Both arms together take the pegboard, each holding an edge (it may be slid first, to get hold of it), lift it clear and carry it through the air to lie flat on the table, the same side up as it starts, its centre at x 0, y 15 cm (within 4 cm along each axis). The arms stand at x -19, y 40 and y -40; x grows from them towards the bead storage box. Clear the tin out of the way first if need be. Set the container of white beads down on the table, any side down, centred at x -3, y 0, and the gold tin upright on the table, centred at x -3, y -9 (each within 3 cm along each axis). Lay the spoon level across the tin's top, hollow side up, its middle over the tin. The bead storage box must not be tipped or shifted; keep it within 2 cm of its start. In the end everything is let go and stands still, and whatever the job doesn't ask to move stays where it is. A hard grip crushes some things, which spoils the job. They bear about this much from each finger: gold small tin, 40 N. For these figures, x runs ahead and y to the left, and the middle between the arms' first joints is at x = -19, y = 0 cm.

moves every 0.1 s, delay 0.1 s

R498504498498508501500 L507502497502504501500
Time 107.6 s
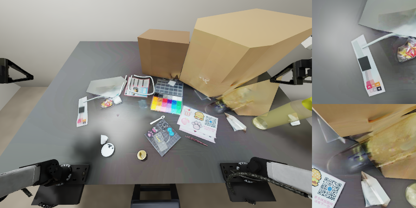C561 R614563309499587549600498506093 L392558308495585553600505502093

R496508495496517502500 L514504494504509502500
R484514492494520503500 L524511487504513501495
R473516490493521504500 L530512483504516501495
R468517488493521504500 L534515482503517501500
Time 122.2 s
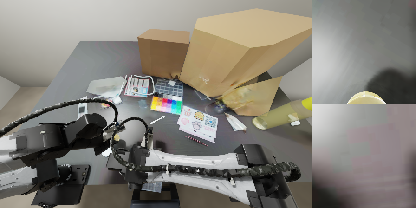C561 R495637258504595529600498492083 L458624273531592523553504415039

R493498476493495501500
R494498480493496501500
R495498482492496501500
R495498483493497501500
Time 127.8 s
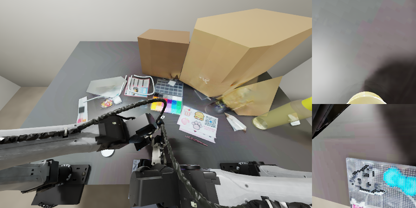C561 R496618243455588517589546495065 L497626277530593520547504412039

R507495466496498521494
R507497465496498521494 L507501500499500501500
R507497467496499521494 L513503501
R509499472497500518494 L515504501499500502500
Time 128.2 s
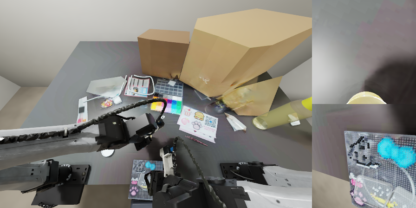C561 R502620233441580513580560496055 L498625277531593520547504412039

R509497471496500518494 L524506501499501503500
R508495472496500519494 L531506501498502504500
R511498472496500519494 L536505502499502503500
R516505474497498512500 L536505502499502502500
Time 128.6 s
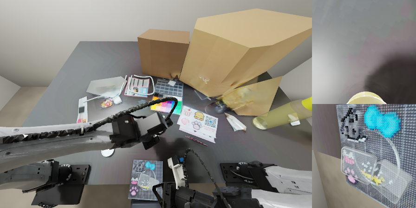C561 R509622224431571510571570496047 L510625278533593520545503411039

R518510478499497506500 L534507502499502502500
R521513481500496502500 L533508502499502502500
R515509487501497501500 L530511502500501501500
R508505493 L524512501500501501500
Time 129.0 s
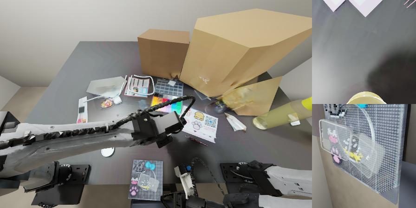C561 R515626218429570507570571499046 L523625279536591520542503409039

R501500497 L519513501500500500500
R501500497 L516512502
R501500497 L512514503
R501501497 L510514503500500500500
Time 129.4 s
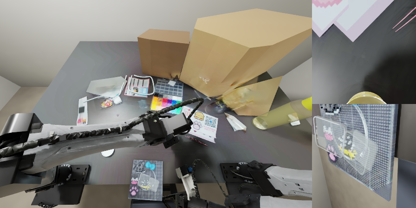C561 R515626218428569507569572498046 L528626279537591519541503409039

R502501497 L507516502
R502501498 L506516501
R501501499 L505515501
L503515500
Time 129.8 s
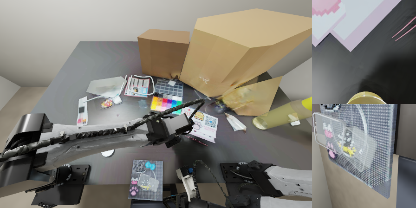C561 R515626217428569507569573499046 L530629279537591519541503409039

L501515500499500502500
L501515500
L500515499499500503500
L499514499499500503500
